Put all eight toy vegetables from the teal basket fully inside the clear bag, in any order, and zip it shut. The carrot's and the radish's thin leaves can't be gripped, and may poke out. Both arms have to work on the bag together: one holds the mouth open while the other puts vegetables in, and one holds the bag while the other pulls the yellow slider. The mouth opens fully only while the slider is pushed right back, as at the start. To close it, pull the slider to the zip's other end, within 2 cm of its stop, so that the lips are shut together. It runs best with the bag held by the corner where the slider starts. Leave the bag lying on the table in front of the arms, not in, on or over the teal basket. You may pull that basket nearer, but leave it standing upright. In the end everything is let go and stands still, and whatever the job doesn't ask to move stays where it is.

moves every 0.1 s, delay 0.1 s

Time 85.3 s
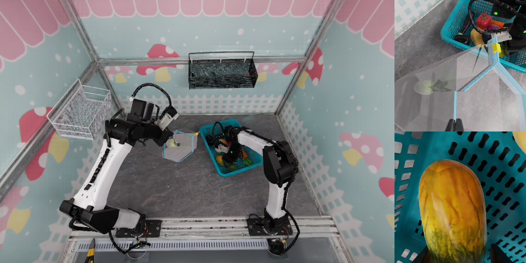C551 R547714356491599488568515572051 L475640355548573549568504426001

R498506496500500499484
R498506495500499499484
R498506495500499499484
R499505495500499499492
R499504496499499499492
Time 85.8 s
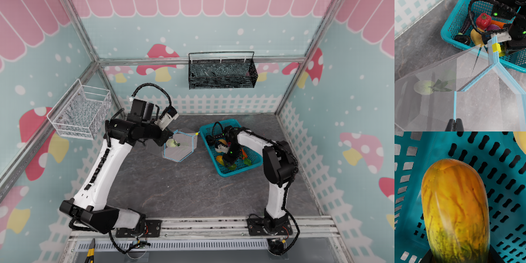C551 R547714356490599489568514572044 L475640355548573549568504426001

R499504496499499499492
R499504496
R499504496
R499504496
R499504496
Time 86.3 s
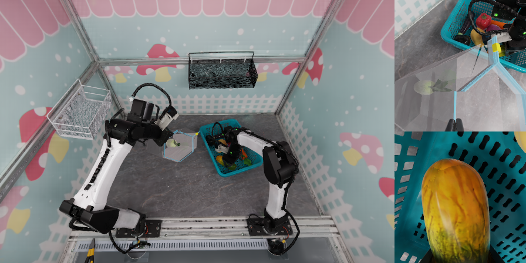C551 R547714356491599490568513572044 L475640355548573549568504426001

R499504496
R499504496
R499504496
R499504496
R499504496
R499504496
R499504496
R499504497
R504490486493500498490
R509477476488499495490
R510452478487499495490
R510431483488500496490
R504420503497504499490
R501421512502508500490
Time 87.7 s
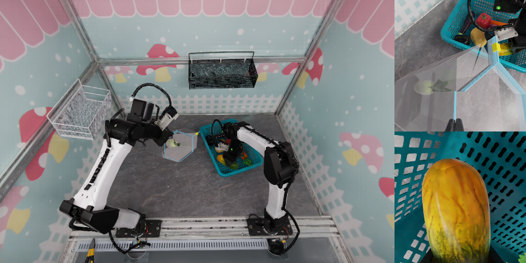C551 R547699355494598484568516572043 L475640355548573549568504426001

R495426515512519503490
R491432517520529506490
R489436508525536508490
R486427504533540510490
R488422501537542510490
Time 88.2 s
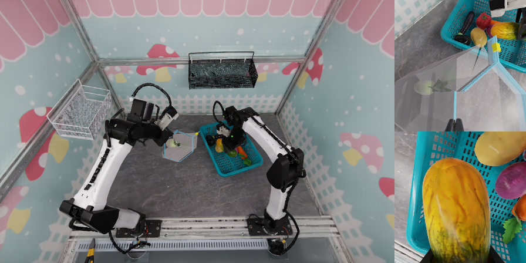C551 R542677358487599504583508556043 L475640355548573549568504426001

R492425500537544510490
R492428503538545511490
R493431505539546512490
R487432505539544516490
R482431506540542520490
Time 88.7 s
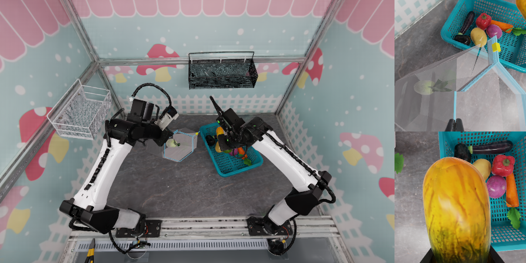C551 R532653350489587548598501520043 L475640355548573549568504426001

R475431509537537530490
R469430511535533539490
R470437513530530547490
R471440513527527553490
R476448512526526554490
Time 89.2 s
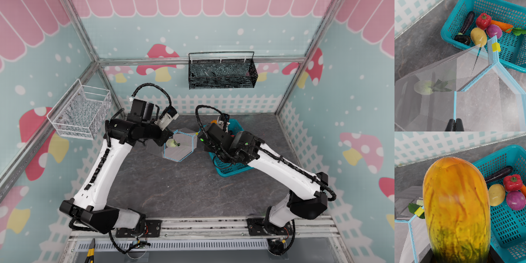C551 R516638347485560578593535491043 L475640355548573549568504426001

R480452511525526555490
R481462508522525549490
R482471505520523544490
R476475504515517532490
R469478504511512521490
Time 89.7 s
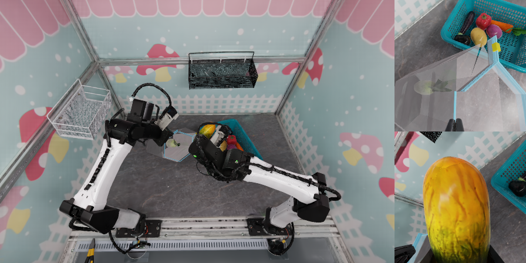C551 R505637346480539590569571485043 L475640355548573549568504426001

R463484507509509515490
R461489508507507512490
R468497509507506510490
R474501510506506509490
R484498510506506508490
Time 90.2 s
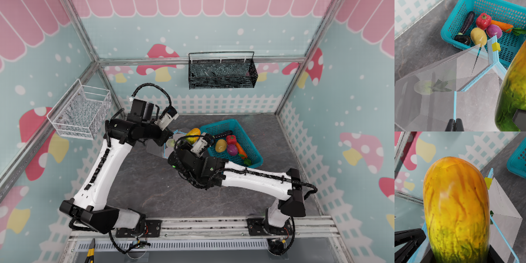C551 R489644345479535591564576485043 L475640355548573549568504426001

R490497509505505506490
R497490508505505505514
R501487508505506505513
R503487508505506504509
R503487508505506504500
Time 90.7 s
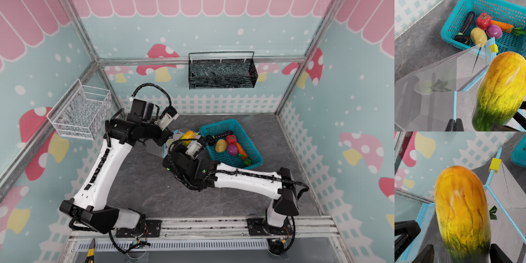C551 R485648345479535591563577485055 L475640355548573549568504426001

R503486508505505504500
R503486508505505504500
R502487507504504504500
R502490506503503503500
R502492504502502502500
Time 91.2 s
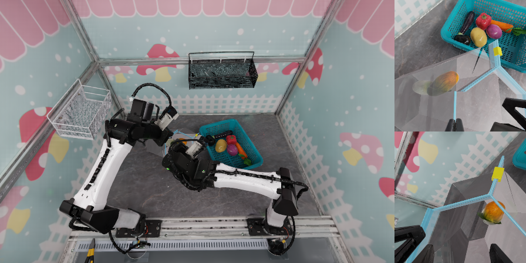C551 R485646346481531593560579486055 L475640355548573549568504426001

R501494503
R500495501
R500497501
hold
hold
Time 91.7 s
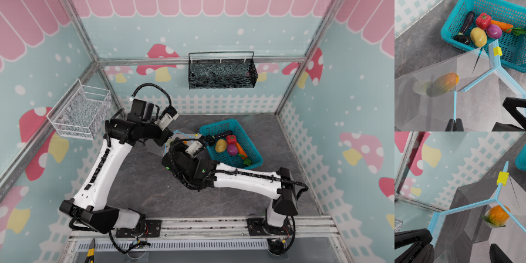C551 R485644346481529594559580487055 L475640355548573549568504426001

hold
R508501490498500495500
R517500481497501491500
R530499474495497482529
R540497469493493475529
R559501479489489467516
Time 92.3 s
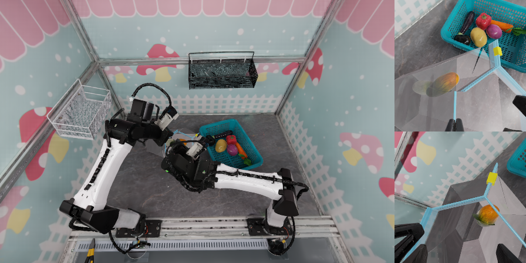C551 R489645342484535592569570485082 L475640355548573549568504426001

R574505490487486460500
R577512499485485457500 L500499498499500501500
R576523505485486453500 L499499496498500501500
R560535505483482453500 L499494496
R547544504480478453500 L499491495497500501500
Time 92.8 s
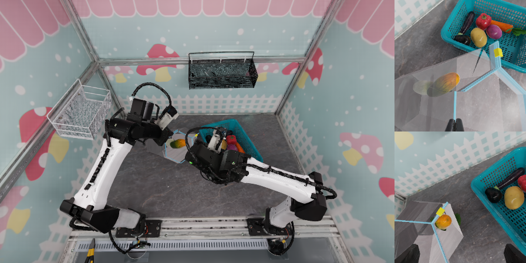C551 R513643343491549587592538488083 L475639355548573549568504426001

R539548506475472461500 L499488497498500501500
R536547507470468468500 L500488497
R539547511468468473500 L500491498499500501500
R538547513467469475500 L500493499500500500500
R536553514466470475500 L500498498
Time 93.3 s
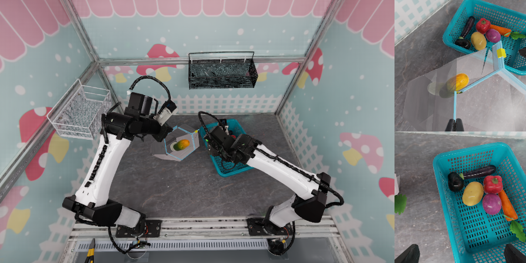C551 R531657353499574568600495508083 L475633356548572549568505427001

R532558516464471474500 L500500498
R528556518463473474500 L500501498
R528549518463474475500 L500501498
R524542517466478479500 L500501498
R521540517468481482500 L500501498
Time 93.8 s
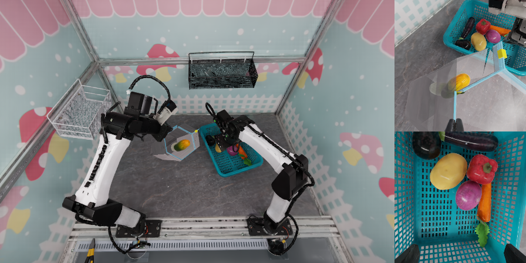C551 R546678370516593532586471542083 L475633356548572549568505427001

R513532513476488489500 L500501498
R507524510483493494500 L500501498
R504512498489497498500
R502504491492499500500
R502502485492500500500
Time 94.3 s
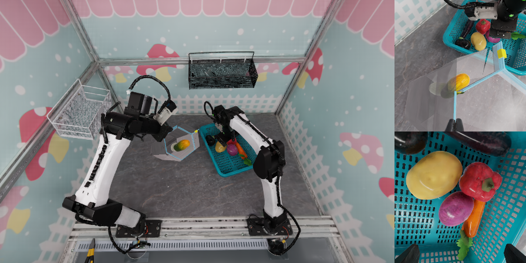C551 R548686379523595521578469554083 L475633355548572549568505427001

R502503485492500500500
R502503486493500500500
R502504487493501500500
R501504488494501500500
R501504492495501500500
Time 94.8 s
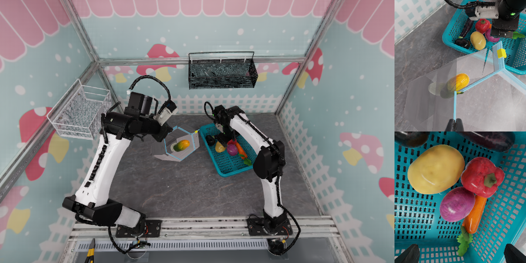C551 R549686377524596517578471556083 L475633355548573549568505426001

R500503495
R500502498
hold
hold
R500499502
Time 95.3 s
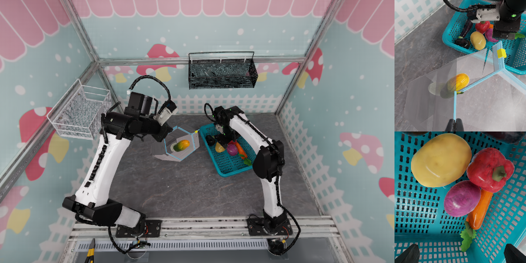C551 R549687375524596513578473557083 L475633355548573549568504426001

hold
hold
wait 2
R497508511505497502500
R494515522509494504500
R499532523508493504500
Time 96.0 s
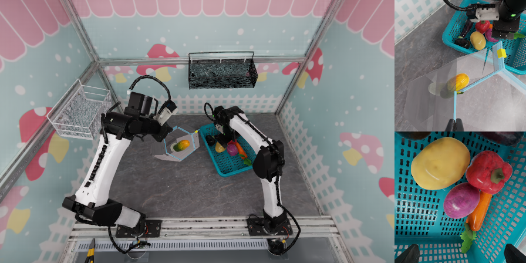C551 R548689377523596516578473556083 L475633355548573549568504426001

R505539520507492503500
R508539514505493502500
R508533511505494502500
R505524510505496502500
R505521507504497502500
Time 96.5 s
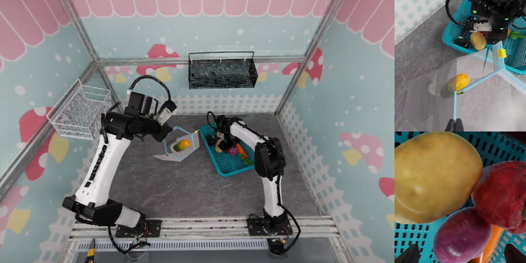C551 R553708380523596515575473560083 L475633355548573549568504426001

R505516504503498502500
R505516501501498501500
R503511499500498500500
R502508498
R501507497499498500492
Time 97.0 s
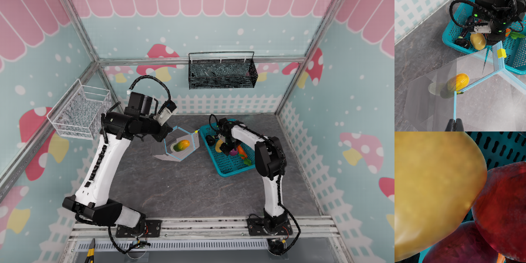C551 R555713381522596516576472559083 L475633355548573549568504426001

R501507497499498500492
R501505498499498500484
R500505497499498500484
R500505497499498500484
R500505498499498500484
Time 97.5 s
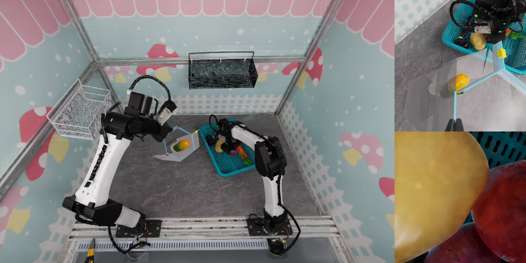C551 R555713380522596516575473560064 L475633355548573549568504426001

R501505498499498500484
R500504498499499500492
R500504498500499500492
R500504498500499500492
R501503498
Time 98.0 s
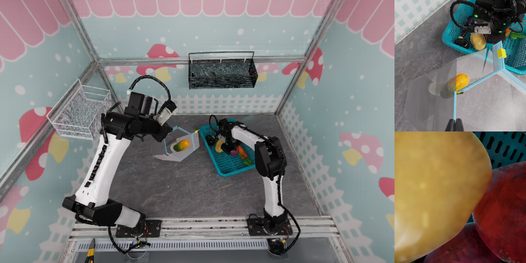C551 R555713381522596517575472561064 L475633355548573549568504426001

R501503498
R500503498
R501504498
R501503498
R501503498
R500503498
R500503498
R501503498
R501503498
R500503498
R500503498
R505491486493501497490
R510479475488501495490
R508454478490501496490
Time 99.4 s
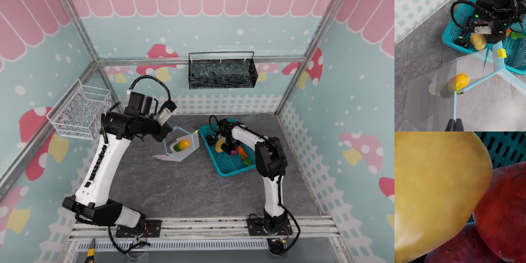C551 R556713379523596515574473562064 L475633355548573549568504427001

R503431486494501497490
R492416500501497502490
R486412503503493505490
R481419491508479512490
R477426480514467518490
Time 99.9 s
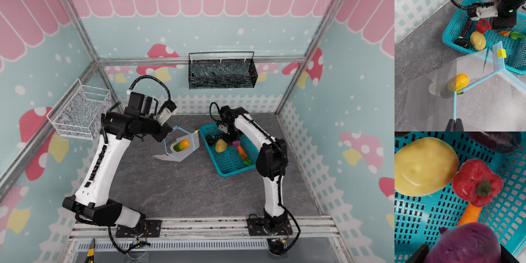C551 R553686382517597519572474565064 L475633355548573549568505427001

R479432456515460522490
R478423448519457526490
R477419446521458528490
R476422446521458528490
R473429450520463529490
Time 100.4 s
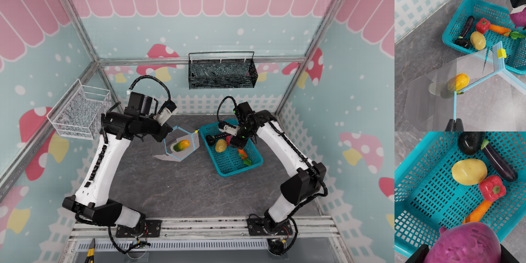C551 R548662360478592533541478589064 L475633355548573549568505427001

R470433453519466530490
R465438462519469526490
R464442469521471522490
R456448478519479517490
R450451483517486514490
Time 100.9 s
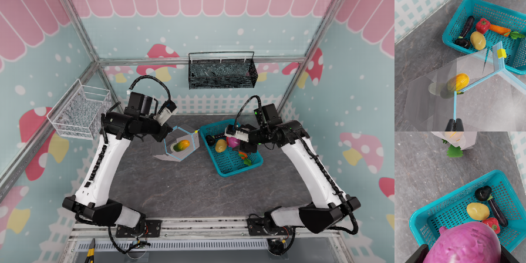C551 R541646347446576536518469593064 L475633355548573549568505427001

R435453485515488514490
R429450490515490515490
R424452494514492514490
R422456495512493513490
R425458494510495512490
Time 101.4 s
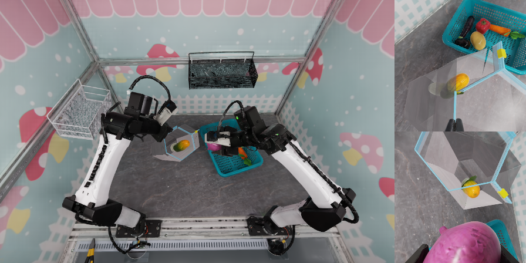C551 R511637338430566528498459591064 L475633355548573549568505427001

R430456493510495513490
R443463501510499514490
R454471509509501514490
R469490516507503511490
R476504519505503509490
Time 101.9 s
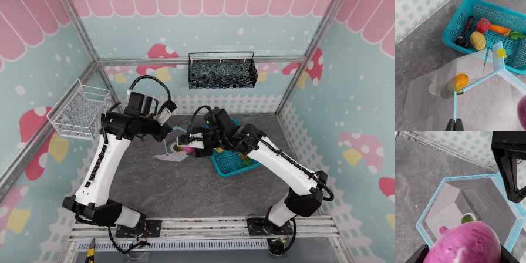C551 R490636338425560526494454589064 L475633355548573549568505427001

R484510514502502506490
R489507511501502504490
R491492507502502506514
R494484504503502507512
R495481503503502507508
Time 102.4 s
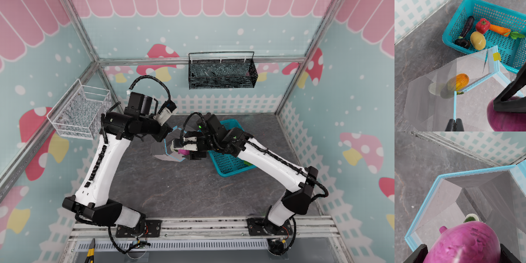C551 R487646340426563525493456589075 L475633355548573549568505427001

R496480503503502507500
R496480502503502507500
R496480502503502507500
R497482502503501506500
R499484501502501504500
